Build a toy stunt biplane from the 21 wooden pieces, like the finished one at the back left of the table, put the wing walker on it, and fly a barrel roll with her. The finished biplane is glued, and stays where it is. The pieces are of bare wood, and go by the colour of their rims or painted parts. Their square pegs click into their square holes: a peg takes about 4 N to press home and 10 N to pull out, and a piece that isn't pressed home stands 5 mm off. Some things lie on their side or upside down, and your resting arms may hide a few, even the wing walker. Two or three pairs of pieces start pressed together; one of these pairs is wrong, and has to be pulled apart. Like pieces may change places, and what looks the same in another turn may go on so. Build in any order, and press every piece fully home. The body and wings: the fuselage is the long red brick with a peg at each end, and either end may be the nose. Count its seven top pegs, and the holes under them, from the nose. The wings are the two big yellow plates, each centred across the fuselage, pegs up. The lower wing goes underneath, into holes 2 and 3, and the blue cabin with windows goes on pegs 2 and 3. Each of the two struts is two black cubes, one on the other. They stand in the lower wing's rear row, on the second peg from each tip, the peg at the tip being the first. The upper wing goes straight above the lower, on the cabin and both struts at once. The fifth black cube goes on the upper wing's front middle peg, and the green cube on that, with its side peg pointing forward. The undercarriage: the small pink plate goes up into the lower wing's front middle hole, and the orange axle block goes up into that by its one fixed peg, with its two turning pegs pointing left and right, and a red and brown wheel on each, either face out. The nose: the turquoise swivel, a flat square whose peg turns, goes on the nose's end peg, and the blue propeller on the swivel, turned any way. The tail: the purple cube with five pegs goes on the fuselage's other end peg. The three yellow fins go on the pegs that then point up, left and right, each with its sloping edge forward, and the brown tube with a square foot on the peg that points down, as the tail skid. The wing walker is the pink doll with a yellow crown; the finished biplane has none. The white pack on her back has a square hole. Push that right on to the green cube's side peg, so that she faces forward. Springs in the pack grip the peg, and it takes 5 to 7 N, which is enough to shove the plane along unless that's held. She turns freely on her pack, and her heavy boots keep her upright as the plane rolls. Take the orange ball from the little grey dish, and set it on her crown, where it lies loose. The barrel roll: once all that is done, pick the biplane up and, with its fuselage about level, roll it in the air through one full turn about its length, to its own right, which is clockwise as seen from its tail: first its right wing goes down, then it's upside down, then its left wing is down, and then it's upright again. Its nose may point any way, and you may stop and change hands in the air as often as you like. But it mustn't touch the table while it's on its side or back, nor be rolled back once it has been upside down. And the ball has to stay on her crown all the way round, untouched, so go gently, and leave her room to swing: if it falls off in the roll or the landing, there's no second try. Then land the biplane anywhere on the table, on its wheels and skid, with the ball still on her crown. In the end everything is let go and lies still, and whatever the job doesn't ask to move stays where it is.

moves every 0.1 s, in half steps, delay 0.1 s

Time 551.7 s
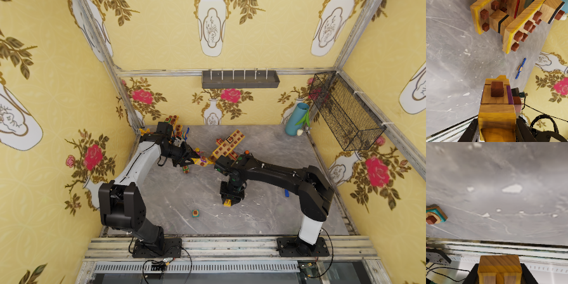C550 R513693329472592472595522479030 L478667367569571515567429524031

R519420508465506540490 L483538440522544531490
R519416508469506542490 L484538438521546529490
R519414508472506545490 L493534439519550524490
R517410509475508545490 L497532438519552521490
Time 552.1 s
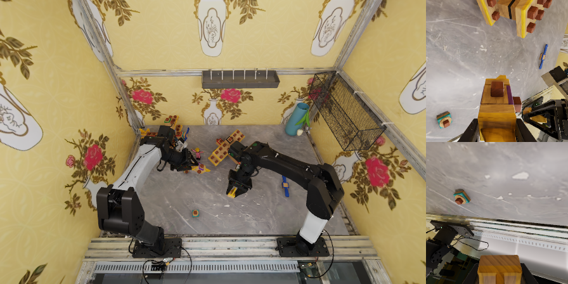C550 R517681335453581464587537468030 L477671361563577510578437501031

R516412508479508547490 L504530438517554515490
R513412507480510549490 L506528437516554510490
R491452489483504536490 L512524437514554504490
R470490472486500524490 L514522438513556500490
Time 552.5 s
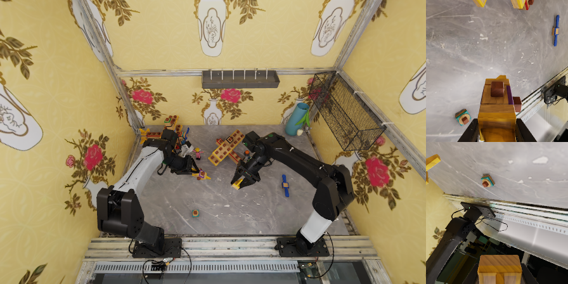C550 R520670338437568464577550460030 L478674355561579503578441478031

R469510471490496513490 L519518437512556493490
R475512479491496507490 L524514437511556489490
R486504496495500507490 L530512435509554483490
R492502499495500507490 L533508436507554479490
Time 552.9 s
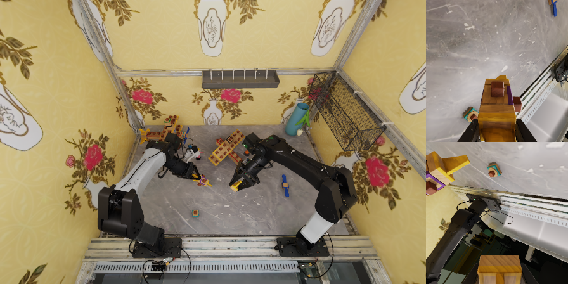C550 R517669335433564461574553459030 L481676349562578493566443451031

R492504496494500505490 L535506434507554477490
R493504495494500505490 L536504436506552475490
R495504497494500502490 L538504435503552472490
R496506495 L538504435502550470490
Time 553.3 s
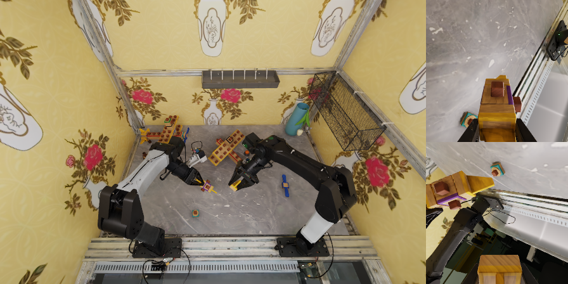C550 R517669335432562461573554458030 L486676342567572483545442432031

R498506497 L539502436501548469490
R499506498 L540498435502548468490
R499506498 L551492445499542470490
R500506500 L555488454497534474490
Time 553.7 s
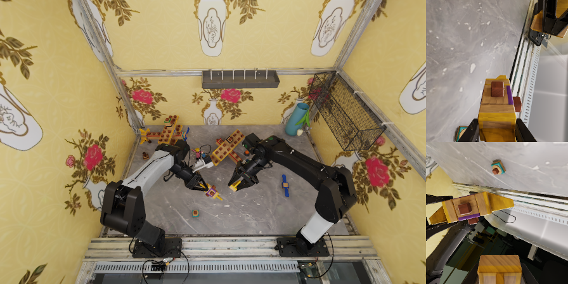C550 R516669335431561460573554458030 L492676336571565471520443421031

R500506500 L554486465494526479490
R500506500 L548480477495520481490
R500506500 L536482487496512485490
L529484492496510485490
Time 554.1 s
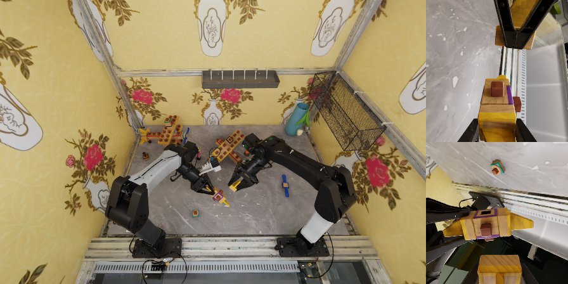C550 R516669335432561460573554457030 L498675333571560463507442419031

L525488493496508488490
L526490495496508488490
L526490495496508488490
L525490496496508488490
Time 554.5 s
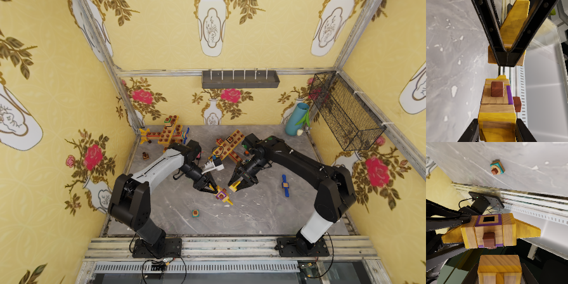C550 R516670335432561460573553457030 L501673334573557462502443418031

L525490496496508488490
L522490495495508491490
L517492492494508492490
L513492490493506495490
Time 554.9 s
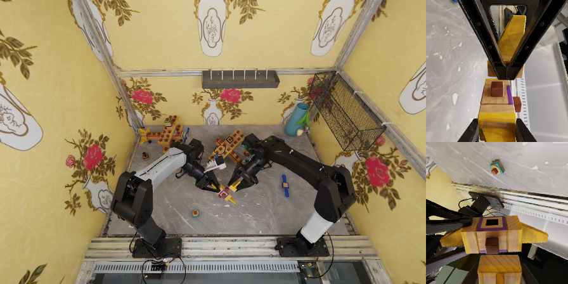C550 R516670335432561460573553457030 L504673335573556461498444417031

L507496487492504496490
L508496484492504496490
L505496483490504497490
L505496483490504497490
